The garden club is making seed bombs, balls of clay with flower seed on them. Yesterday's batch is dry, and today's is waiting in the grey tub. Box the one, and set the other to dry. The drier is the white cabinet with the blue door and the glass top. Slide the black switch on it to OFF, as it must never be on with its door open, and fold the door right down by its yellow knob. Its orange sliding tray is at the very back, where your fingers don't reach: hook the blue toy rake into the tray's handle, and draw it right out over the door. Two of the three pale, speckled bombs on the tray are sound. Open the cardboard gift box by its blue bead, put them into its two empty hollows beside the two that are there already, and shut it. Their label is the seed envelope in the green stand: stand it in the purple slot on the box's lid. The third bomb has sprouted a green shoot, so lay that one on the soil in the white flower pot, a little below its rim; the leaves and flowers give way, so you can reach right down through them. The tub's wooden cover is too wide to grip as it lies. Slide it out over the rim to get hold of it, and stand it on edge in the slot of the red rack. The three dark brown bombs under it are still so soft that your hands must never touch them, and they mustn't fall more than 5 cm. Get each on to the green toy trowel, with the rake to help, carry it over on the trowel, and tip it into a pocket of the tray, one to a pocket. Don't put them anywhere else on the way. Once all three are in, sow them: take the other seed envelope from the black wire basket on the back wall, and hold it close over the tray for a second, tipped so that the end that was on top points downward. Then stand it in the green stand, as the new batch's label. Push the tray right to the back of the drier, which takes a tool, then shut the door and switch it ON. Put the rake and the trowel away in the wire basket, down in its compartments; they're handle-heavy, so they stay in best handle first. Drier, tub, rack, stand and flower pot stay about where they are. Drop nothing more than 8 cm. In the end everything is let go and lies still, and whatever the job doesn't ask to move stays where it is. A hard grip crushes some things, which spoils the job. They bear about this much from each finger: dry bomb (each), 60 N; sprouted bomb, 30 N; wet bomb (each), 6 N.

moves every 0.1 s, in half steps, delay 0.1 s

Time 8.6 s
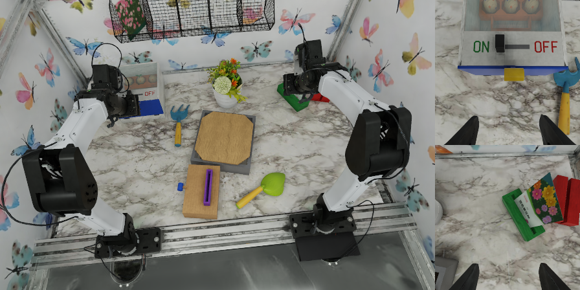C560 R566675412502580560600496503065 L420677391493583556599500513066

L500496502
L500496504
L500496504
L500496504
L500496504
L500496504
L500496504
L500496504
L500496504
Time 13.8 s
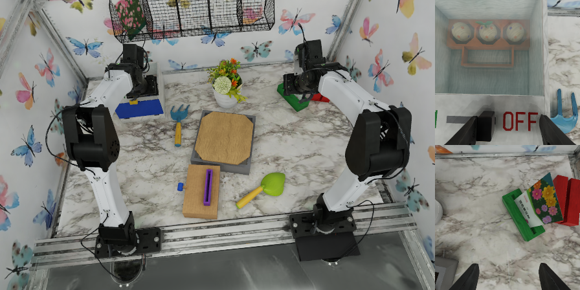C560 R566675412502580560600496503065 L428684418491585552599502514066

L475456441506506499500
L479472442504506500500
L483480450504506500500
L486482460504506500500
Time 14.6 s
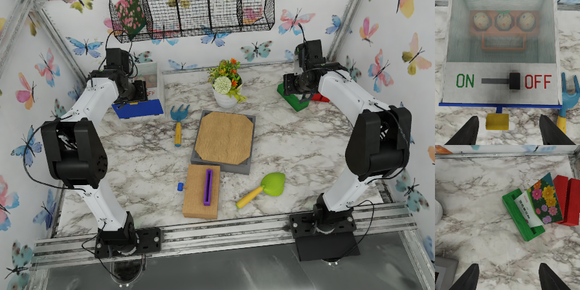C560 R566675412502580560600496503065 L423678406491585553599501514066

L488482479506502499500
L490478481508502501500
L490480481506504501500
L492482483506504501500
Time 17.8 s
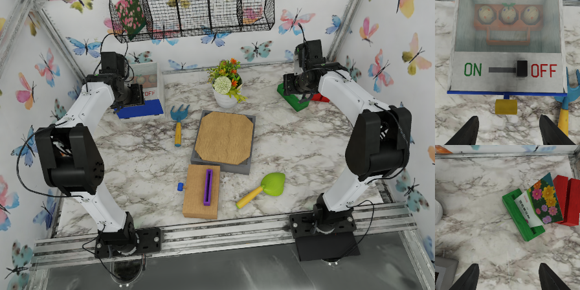C560 R566675412502580560600496503065 L421678402492584553599501514065

L494520518508504501500
L495524516
L495532510
L493534505498502500500
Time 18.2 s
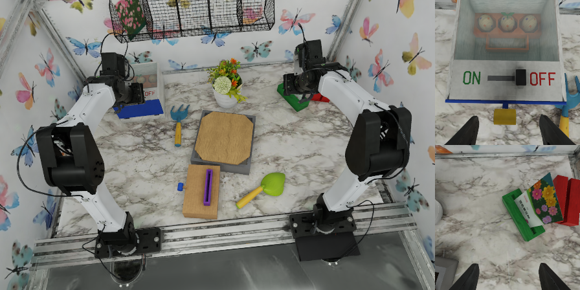C560 R566675412502580560600496503065 L421678405492582556599501514065

L494534503
L494532503
L494530501498502500500
L494526499
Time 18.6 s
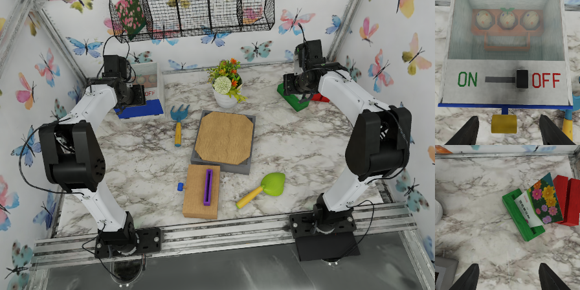C560 R566675412502580560600496503065 L421681406492583556599501514065

L494520499
L494518499
L494516499
L494516497
L494516497
L494516497
L494516497
L494516497
L494516497
L494516497
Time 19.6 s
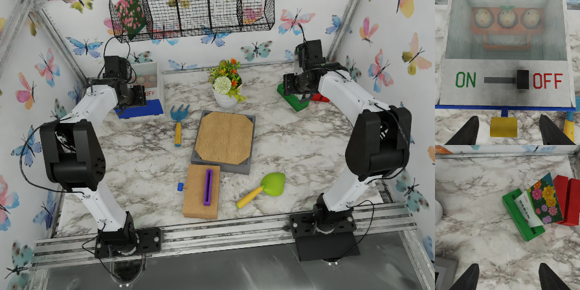C560 R566675412502580560600496503065 L421682406492583556599501514065

L494514497
L498508500
hold
hold
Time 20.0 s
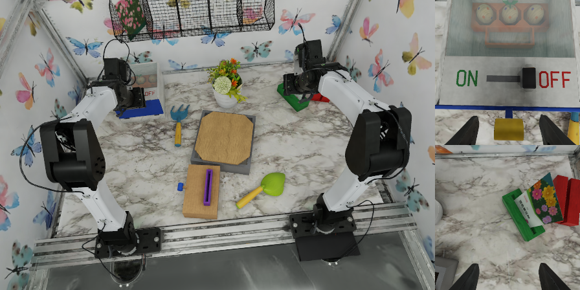C560 R566675412502580560600496503065 L420684405491583555599501514065

hold
L502500500500502498495
L502500500500502500495
L500502500500500500492
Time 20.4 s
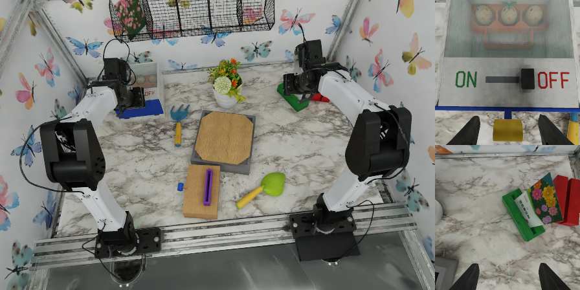C560 R566675412502580560600496503065 L420684406492583555599501513062

L500500500500500500492
L500502498498500500492
L500500498498500500492
L500500498498500500492
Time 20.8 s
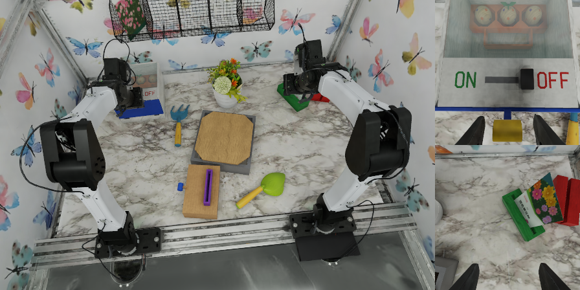C560 R566675412502580560600496503065 L420684406492583555599501513051

L500500498500500500492
L500500498500500500492
L500500498500500500492
L500498500500500500492
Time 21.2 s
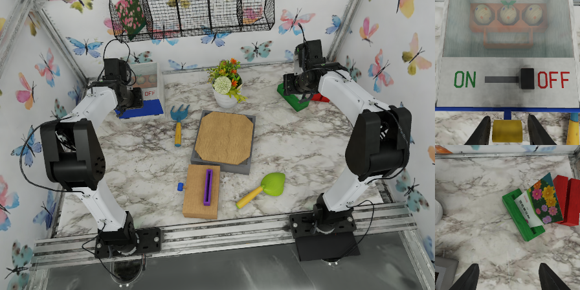C560 R566675412502580560600496503065 L420685406492583555599501513039

L500498500500500500492
L500498500500500500492
L500498500500500500492
L500496500500500500492
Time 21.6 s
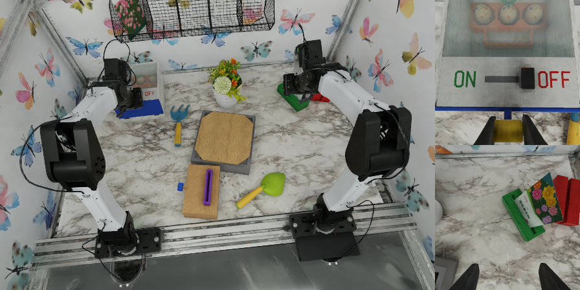C560 R566675412502580560600496503065 L420685406492583555599501513028

L502498500500500500492
L502498500500500500495
L502498500500500500495
L502498500500500500506
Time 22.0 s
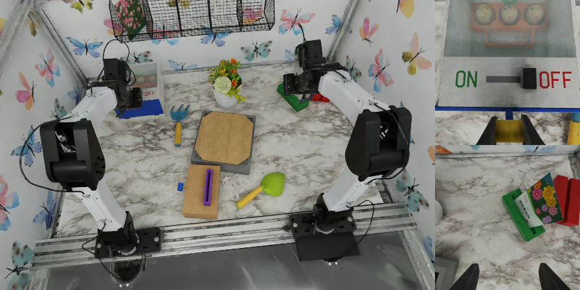C560 R566675412502580560600496503065 L420685405492583555599501513026

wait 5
L503500484502500500500
L505504466506500499500
L507514448
L506522434
L510532437
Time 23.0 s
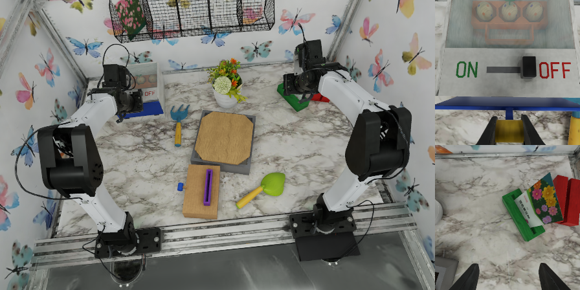C560 R566675412502580560600496503065 L420686401491581558599501513026

L509538443
L509546449502500498500
L508552455
L507558465
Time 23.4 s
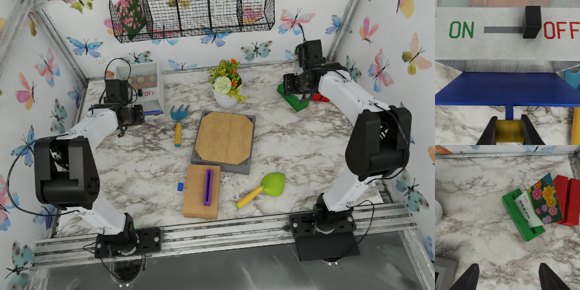C560 R566675412502580560600496503065 L422692391492582557599501513026

L506554478508500499500
L502546496514500499500
L502544504514500501500
L501550508512500501500
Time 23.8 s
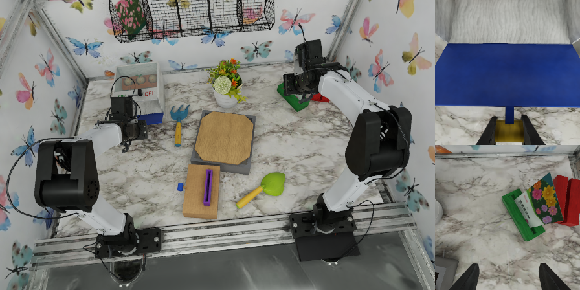C560 R566675412502580560600496503065 L423703384492583555599501513026

L501552512508500501500
L501532514510500499500
L499524514508500499500
L499520512506500499500
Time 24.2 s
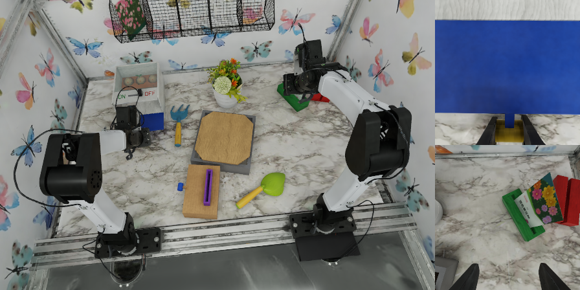C560 R566675412502580560600496503065 L423712384492583554599501513026

L501518510
L499518506
L500522504502500500500
L500524500500500500500
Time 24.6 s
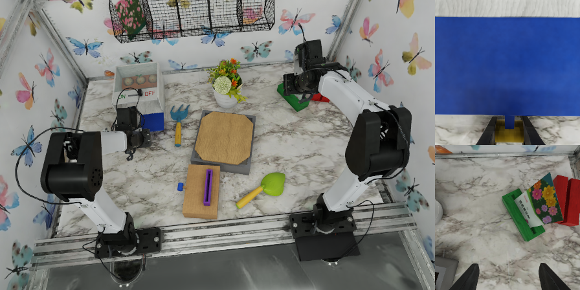C560 R566675412502580560600496503065 L423714384492583555599501513026

L500524498496500500500
L500512498498500500500
L500498498500500500500
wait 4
L502500498500500500524
L500500498500500500524
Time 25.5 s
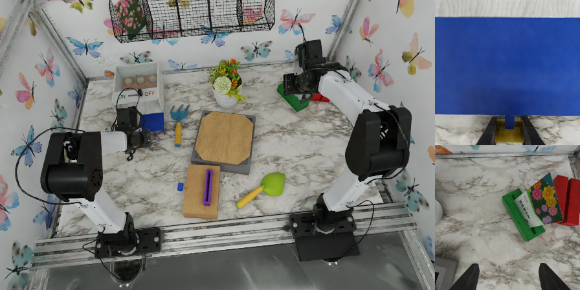C560 R566675412502580560600496503065 L423714384492583555599501513031

L500500498500500500514
hold
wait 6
L502476460492498499500
L503452424486496501500
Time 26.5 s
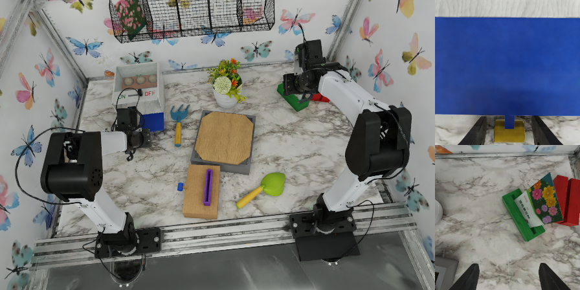C560 R566675412502580560600496503065 L423714383492583555599501513049

L521416428494496501500
L539396449506496503500
L566406482514496501500
L580418505518496502500
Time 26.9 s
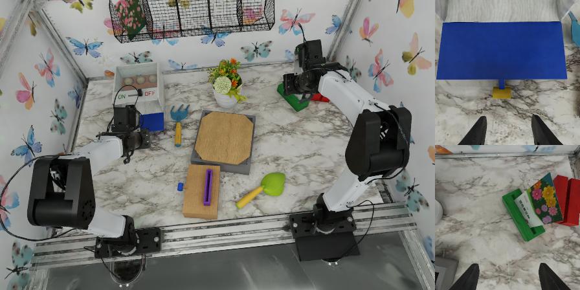C560 R566675412502580560600496503065 L428700376493582557599501511049

L580438526522496500500
L573448537526496498500
L563460538526494498500
L543464538524492498500
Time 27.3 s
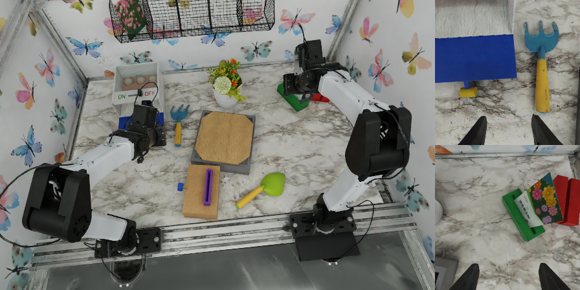C560 R566675412502580560600496503065 L443694376496578563600501506049

L537480534518494498500
L529490529514496499500
L530496525512498499500
L528498521510500501500
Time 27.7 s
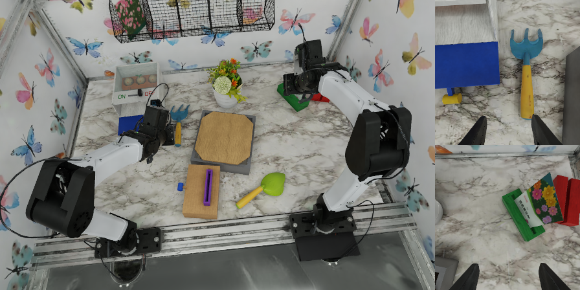C560 R566675412502580560600496503065 L449694379496575567600501505049

L524496518508500499500
L518496518508498499500
L515496515508498499500
L515496515508498501500
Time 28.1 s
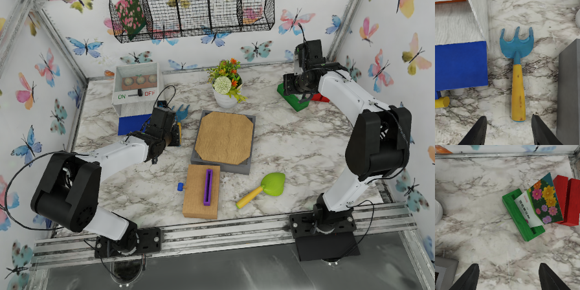C560 R566675412502580560600496503065 L453696379498574567600501502049

L515498513506498501500
L513500511
L509498511504496500500
L505492513506496499500
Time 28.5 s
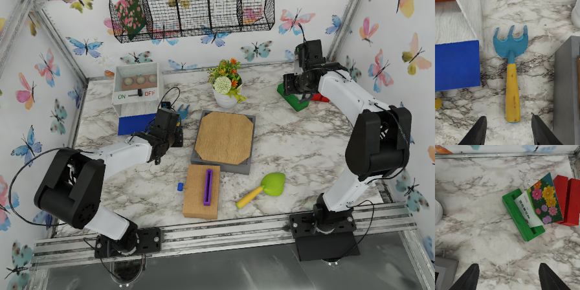C560 R566675412502580560600496503065 L456698379499574567600502500049

L501488514506494499500
L501488514506494499500
L499488514506494499500
L499488512506494499500
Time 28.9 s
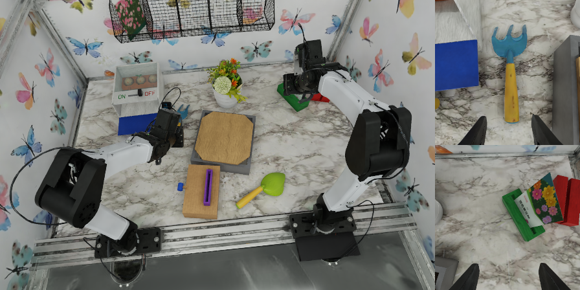C560 R566675412502580560600496503065 L456698379499574567600501500049

L499490512506496501500
L499490512506496501500
L499490512506496501500
L499490512506496501500
L499490512506496501500
L499492510504496500500
L501492510
L501492508
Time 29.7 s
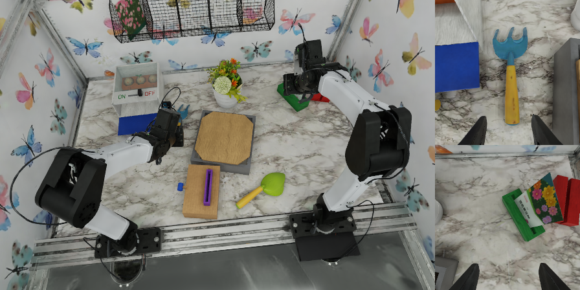C560 R566675412502580560600496503065 L456698380498573568600502501049

L501492508
L501490508
L501490508
L501490508
L501490508
L501490508
L501490508
L501492508
